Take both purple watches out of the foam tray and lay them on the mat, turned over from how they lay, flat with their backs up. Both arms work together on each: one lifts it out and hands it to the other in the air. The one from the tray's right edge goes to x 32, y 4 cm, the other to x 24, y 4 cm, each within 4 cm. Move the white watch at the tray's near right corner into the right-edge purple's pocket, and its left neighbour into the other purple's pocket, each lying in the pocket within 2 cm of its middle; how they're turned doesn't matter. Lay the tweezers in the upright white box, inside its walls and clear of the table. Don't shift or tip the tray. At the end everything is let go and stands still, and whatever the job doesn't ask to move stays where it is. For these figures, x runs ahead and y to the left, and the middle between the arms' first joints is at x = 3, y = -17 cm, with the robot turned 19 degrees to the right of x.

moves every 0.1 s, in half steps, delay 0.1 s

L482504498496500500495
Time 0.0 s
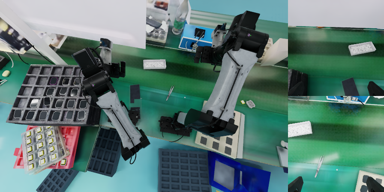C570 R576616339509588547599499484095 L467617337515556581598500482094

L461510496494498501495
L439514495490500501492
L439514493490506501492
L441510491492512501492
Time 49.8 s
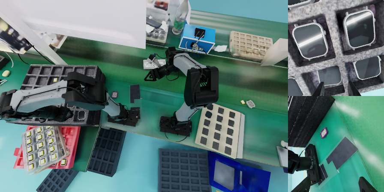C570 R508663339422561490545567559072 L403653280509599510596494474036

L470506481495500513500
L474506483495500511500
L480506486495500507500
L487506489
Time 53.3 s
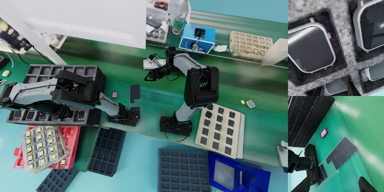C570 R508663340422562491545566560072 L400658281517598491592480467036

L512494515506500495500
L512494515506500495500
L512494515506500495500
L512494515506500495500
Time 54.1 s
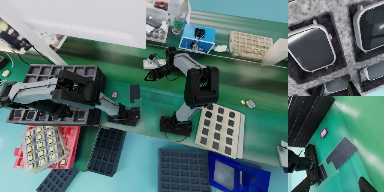C570 R508663340422562491545566560072 L400657282518598491593480469036

L488492499
L490480497
L488478487511498509500
L487486477514494518500
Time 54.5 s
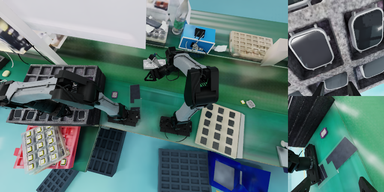C570 R508663340422562491545566560072 L400654283520598493593479469036

L485494476512494519500
L483494474513494523500
L475496477513494527500
L475500473513494529500
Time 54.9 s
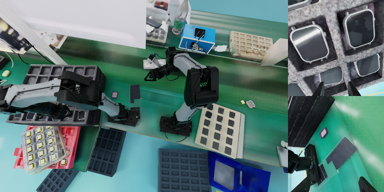C570 R508663340422562491545566560072 L402653281516599502595485471036

L473500475509496527500
L469500479505500522500
L468506486502502518500
L470510485500502514500
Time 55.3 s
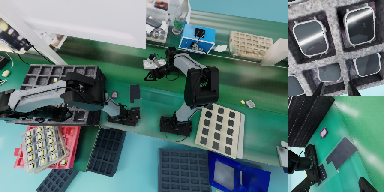C570 R508663340422562491545566560072 L402652280509599508596493474036

L474512483497500512500
L474508481497500512500
L474506481495500513500
L474504481495500513500
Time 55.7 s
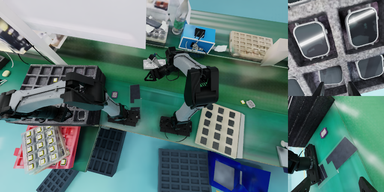C570 R508663340422562491545566560072 L402653280509599509596494473036

L476504481495500513500
L476504481495500513500
L480502484497500510500
L484500488497500506500
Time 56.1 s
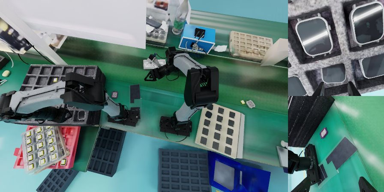C570 R508663340422562491545566560072 L401654279507599509596496473036

L491498493
L495498494
L498498496
hold
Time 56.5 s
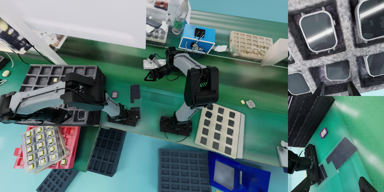C570 R508663340422562491545566560072 L399654278504600508596498473036

hold
hold
hold
hold
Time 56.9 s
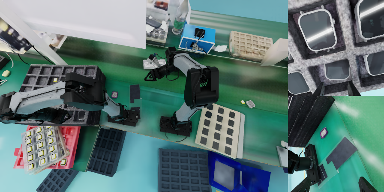C570 R508663340422562491545566560072 L399654278504600508596498473036

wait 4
L504506500
L504512498
L504516498
L504522498
L504522500
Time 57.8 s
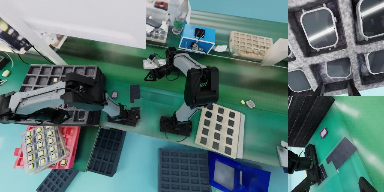C570 R508663340422562491545566560072 L399654277503600508596499473036

L504518500
L502514500
L502512500
L504512500
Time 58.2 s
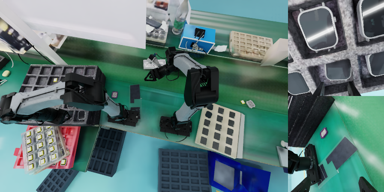C570 R508663340422562491545566560072 L399655277503600508596499473036

L504512500
L502510500
L500504500
hold
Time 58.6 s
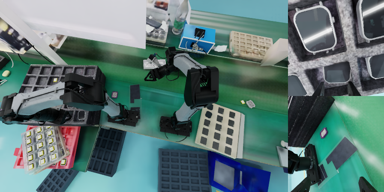C570 R508663340422562491545566560072 L399656277504600508596498474036

hold
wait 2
L504502500500500500508
L506502501500500500508
L506502499
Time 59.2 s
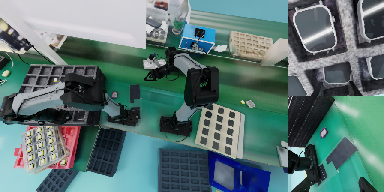C570 R508663340422562491545566560072 L399657277504600508596498473041

hold
L502496500
L502494502
L504494502
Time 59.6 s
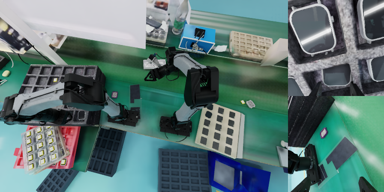C570 R508663340422562491545566560072 L399657277504600508596498473043

L502494502
L502494502
L502496502
L502498502
L502498500
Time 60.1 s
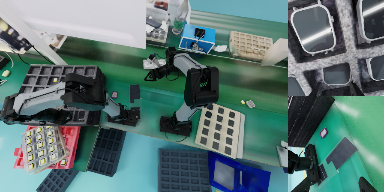C570 R508663340422562491545566560072 L399657277504600508596499473043

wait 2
L502504500
L500510500
L500512500
L500512500
L500512500
L500510500
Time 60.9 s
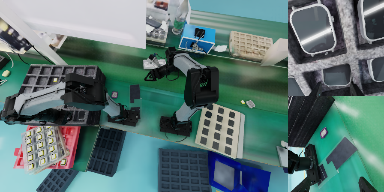C570 R508663340422562491545566560072 L399657277503600508596499473043

L500510500
L500508500
L500508500
L500508500
L500508500
L500508500
L500508500
L500508500
L498504500
L494500501
L492502501
L490502501
L490502501
L490502501
L492504501
L492506501
L494508503
